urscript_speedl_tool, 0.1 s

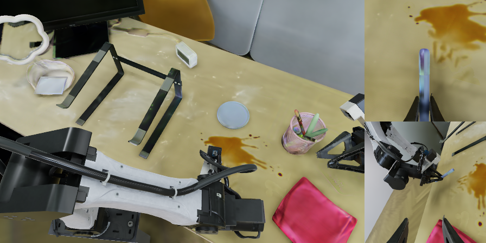R 280 508 192, -97 22 -14, 5 70 72, 42. L 33 645 171, 6 86 51, 98 4 -18, 13. Camera 695, -4 87 49, 100 4 0

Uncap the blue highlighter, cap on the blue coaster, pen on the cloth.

speedl(in_tool([0.000, 0.000, 0.000, 0.00, 0.00, 0.00]), a=5) # right
rq_move(138) # right
speedl(in_tool([0.028, 0.080, -0.048, -0.17, 0.43, 0.47]), a=5) # left
rq_move(255) # left
